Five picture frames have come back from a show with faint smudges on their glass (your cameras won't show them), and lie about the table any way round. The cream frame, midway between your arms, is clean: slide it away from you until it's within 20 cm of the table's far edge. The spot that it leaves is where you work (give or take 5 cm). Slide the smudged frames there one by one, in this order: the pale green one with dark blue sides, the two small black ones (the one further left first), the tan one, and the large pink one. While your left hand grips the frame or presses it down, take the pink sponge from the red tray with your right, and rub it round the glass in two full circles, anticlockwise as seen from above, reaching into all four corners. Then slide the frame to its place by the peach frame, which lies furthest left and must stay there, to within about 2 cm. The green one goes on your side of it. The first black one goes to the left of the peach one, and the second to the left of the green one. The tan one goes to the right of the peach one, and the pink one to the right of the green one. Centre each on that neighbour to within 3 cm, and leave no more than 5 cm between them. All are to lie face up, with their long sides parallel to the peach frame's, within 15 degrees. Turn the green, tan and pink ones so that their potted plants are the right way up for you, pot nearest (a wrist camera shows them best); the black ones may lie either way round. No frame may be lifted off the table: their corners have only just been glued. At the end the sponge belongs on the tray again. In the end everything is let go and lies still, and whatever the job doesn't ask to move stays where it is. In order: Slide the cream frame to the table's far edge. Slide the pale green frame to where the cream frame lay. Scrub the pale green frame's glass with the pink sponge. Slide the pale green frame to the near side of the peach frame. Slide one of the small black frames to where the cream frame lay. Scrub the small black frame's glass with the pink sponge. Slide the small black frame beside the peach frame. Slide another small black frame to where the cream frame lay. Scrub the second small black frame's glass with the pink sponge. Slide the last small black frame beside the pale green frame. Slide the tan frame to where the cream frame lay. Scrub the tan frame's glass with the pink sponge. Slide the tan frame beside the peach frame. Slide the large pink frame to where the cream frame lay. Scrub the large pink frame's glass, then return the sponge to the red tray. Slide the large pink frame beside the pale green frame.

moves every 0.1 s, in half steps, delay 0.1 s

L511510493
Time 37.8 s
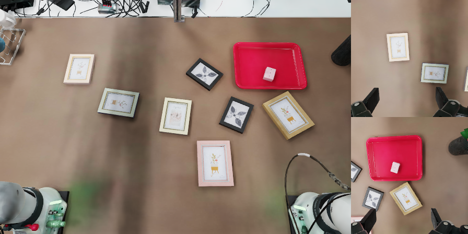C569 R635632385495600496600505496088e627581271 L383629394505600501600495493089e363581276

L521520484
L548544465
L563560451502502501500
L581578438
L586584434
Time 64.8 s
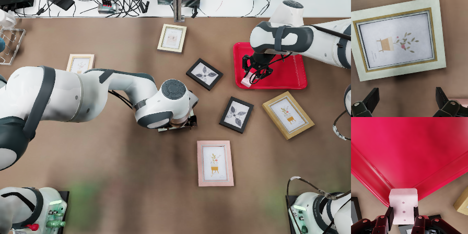C569 R581730383485597479582500442035e608600297 L498734323503600500600497508089e406601285

R610498549496472500490 L506532501500484504500
R595500543496476500490 L503524502
R564522530497482501490 L501508503
R543540518498488499490 L501502503
R518544505
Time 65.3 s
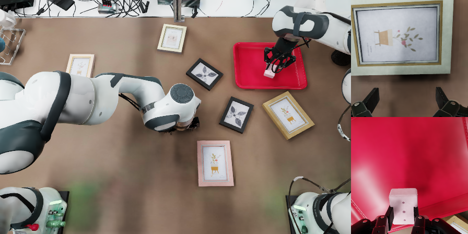C569 R606734394489596475592500461035e615609306 L499740322500600499598500518089e410605285

R506532506
R502516501
R500514500
R503508499
hold
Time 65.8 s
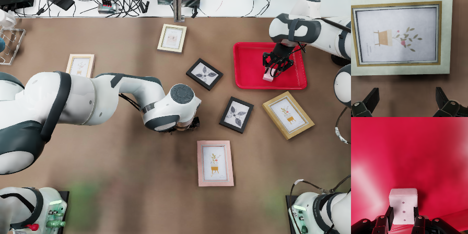C569 R608741394490596474593500463035e615613309 L500740322500600500598500518089e411605285

hold
hold
R500498500500500500537 L500510500
R500498500500500500537 L500518500
R500498500500500500537 L501530503
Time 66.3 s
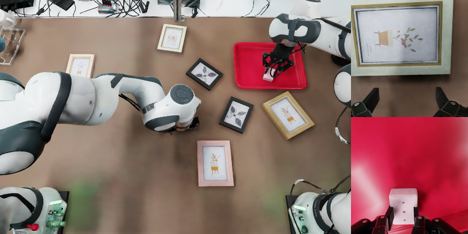C569 R608741394490596474593500463038e615614309 L499741322500600500598500518089e411605285

R500498500500500500529 L502532504
R500498500500500500521 L502524513
R500498500500500500512 L501514519
R499484497 L501506526500494500500
R499470497500498500500 L504506525500490500500
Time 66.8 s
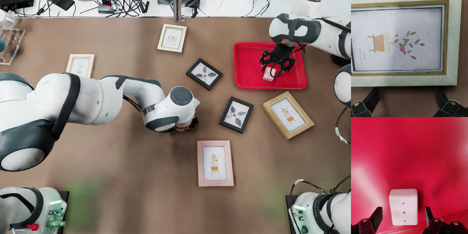C569 R608741395490596474593500463072e615613309 L499746325500600500598500519089e413609287

R493460489502484504500 L509504537500478500500
R488464481506470506500 L512502548497466501500
R478482469508452509500 L507500564497460501500
R475494463512438511500 L505502567499456502500
R471500458514432512500 L496502567500454500500
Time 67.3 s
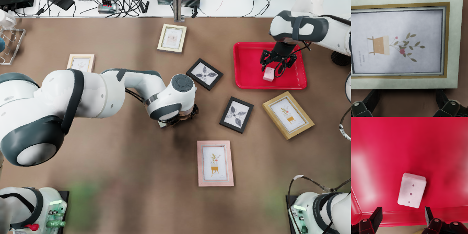C569 R604733390491597476599507492072e616606304 L500747337500600500589500546089e414613290

R471498458515430513500 L493502565500456500500
R471496458514430512500 L483502566498456499500
R473498459513430510500 L478502566497456501500
R470498460511430509500 L470502564497456501500
R470496460511428509500 L467502562499454502500
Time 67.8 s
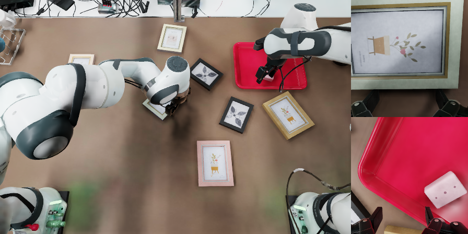C569 R595733380494598483580515557072e616597295 L495747355500600500561500579089e415618294

R471496458511428509500 L457502558500454500500
R473496459512430507500 L452502555498456499500
R471496458512428507500 L443502551498456499500
R470496460510428506500 L439500546498456499500
R473498459510428503500 L433500536500458500500
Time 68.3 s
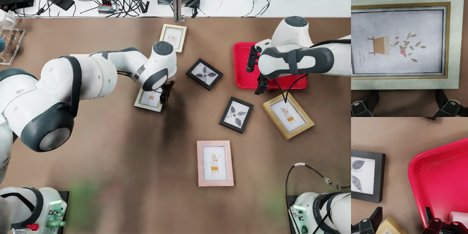C569 R586731369496599489523511597072e617591287 L482747371500600500521500598089e412619297

R472498461510428503500 L429500531500460500500
R470496460510428503500 L423502522498462499500
R473496459508428502500 L422502515499464497500
R475496463509434501500 L421500505499470497500
R476496465507440500500 L422500499500474500500
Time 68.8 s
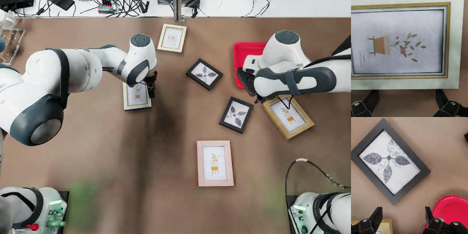C569 R578730359499600496455503589072e616586281 L462747379500600500485500599089e406613298

R481498473505450499500 L423500490500480500500
R487498479505460499500 L421500485500488500500
R493500489503476499500 L422500476
R496500491502486501500 L423500474
R498498499500492500500 L424502472499506497500
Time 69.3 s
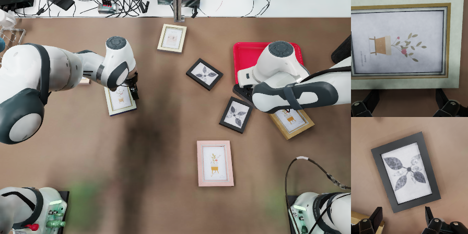C569 R573730353500600500425500566072e616584277 L441747376499600500472499596089e399605296

L425502471499510497500
L426500469499516497500
L427500467498520499500
L426500469500522500500
L424500472500524500500
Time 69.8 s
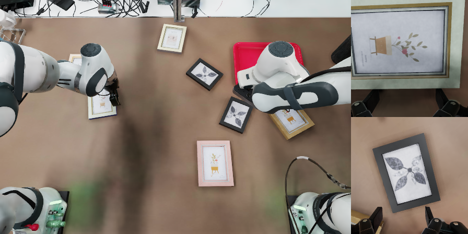C569 R573730353500600500424500565072e616584276 L420747368500600500485500599089e390597294

L423500477501524498500
L421500480499524497500
L419500488498518499500
L421500494500512500500
L436500500
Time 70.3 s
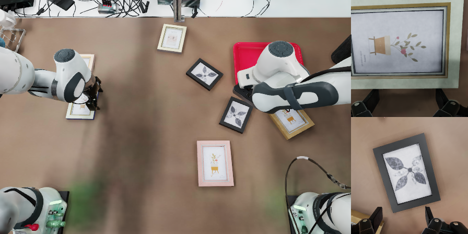C569 R573730353500600500424500565072e616584276 L399747364500600500504500600089e380592292

L443500502500500500500
L466500503
L479500504498498499500
L496500500
hold
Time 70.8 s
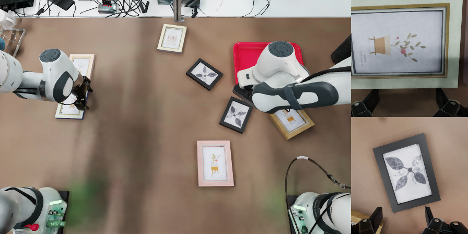C569 R573730353500600500424500565072e616584276 L388747364500600500504500600089e376591292

hold
hold
R492502514500500500517 L504486500
R486502529500500500517 L507470500
R465508565500500500515 L515444497501506498500
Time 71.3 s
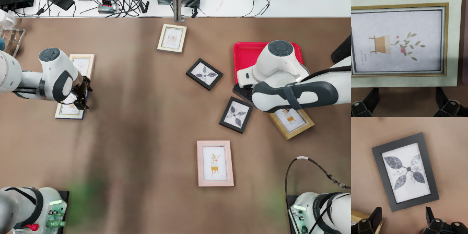C569 R572729354500600500424500565078e615586278 L389745364500600500504500600089e376590291

R449512593500500500506 L520432493500510500500
R437514618 L524450491499528497500
R435512626 L525474489499546495500
R433510630 L529498486501562491500
R434512628 L534498485500570488500
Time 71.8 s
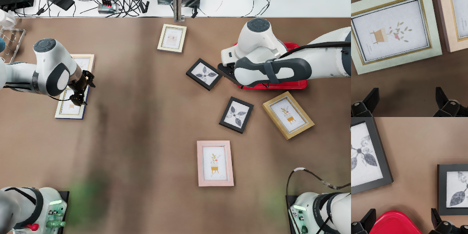C569 R558731381500600501424499565088e610599296 L395733363503600500532499595089e373585283

R436514624 L537496484503572488500
R438512621 L535496483503574486500
R448522595 L535496483506572485500
R458532573 L536496486508572486500
R478536538 L537498484510572487500
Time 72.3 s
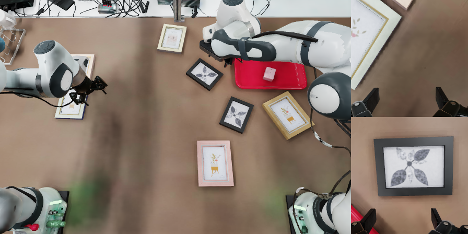C569 R544735410500600500424500565088e601624312 L405732359513599497585490551089e371584282

R490528517 L537498484510572487500
R497512501 L534498485512572486500
R497504501 L536496486513572485500
R497504501 L537496484515570486500
R497504501 L536496486516570484500
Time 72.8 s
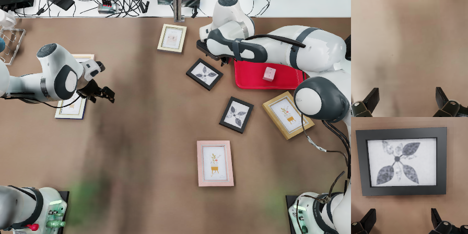C569 R542740413500600500424500565088e598633314 L415731355523597495596477482089e371584282

L534498485518570485500
L534498485518570485500
L537498484521570484500
L537498487522570482500
L535498488523568483500
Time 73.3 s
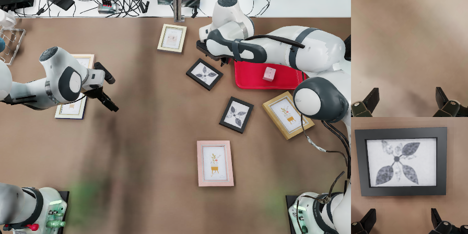C569 R542740413500600500424500565088e598634314 L425730350532594493557475422089e370584282

L536500486525568484500
L537498487525564484500
L533498487525560484500
L524500491520548489500
L520500493515536490500
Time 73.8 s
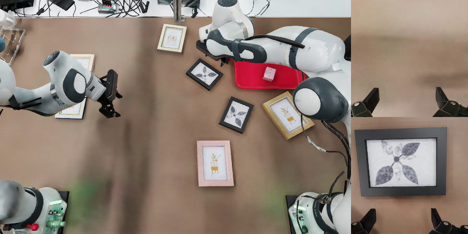C569 R542740413500600500424500565088e598634314 L434729347541591492498492400089e369584283

L514500496511524493500
L509500501507514495500
L503502499504506498500
hold
hold
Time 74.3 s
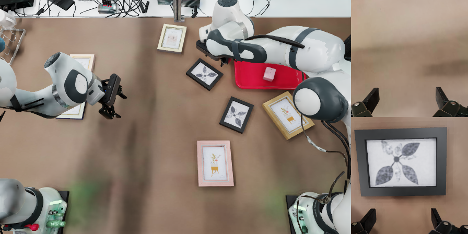C569 R542740413500600500424500565088e598634314 L436729346543590492482500402089e368585284

hold
hold
hold
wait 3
R501508498
R501518498
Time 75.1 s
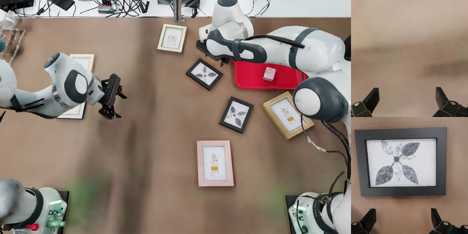C569 R542740413500600500424500565088e598634314 L436729346544590492482500402089e368585284

R501528498500502500500
R501532498
R495522493
R489514487
R482506478
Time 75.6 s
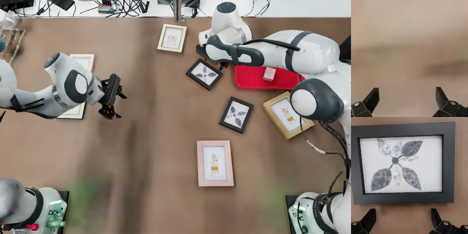C569 R541747412500600500424500565088e597636315 L436729346544590492482500402089e368585284

R483502474500504500500
R470498460
R457498446501504498500
R445498436501500498500
R445498439
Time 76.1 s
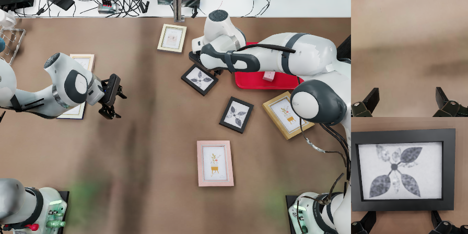C569 R532748402500600499426501567088e594632312 L436729346544590492482500402089e368585284

R449498443502492501500
R448500442502486501500
R447500440500484500500
R446498441500482500500
R446496441500478500500
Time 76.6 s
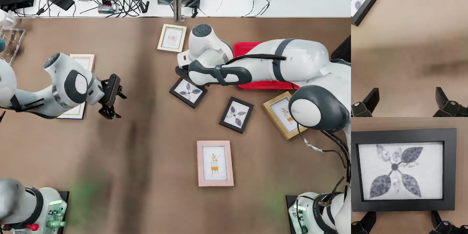C569 R517748386500600499419500558088e589627307 L436729346544590492482500402089e368585284

R449498441503476499500
R451498437503472499500
R452498435500470500500
R460498438500470500500
R465498441500470500500
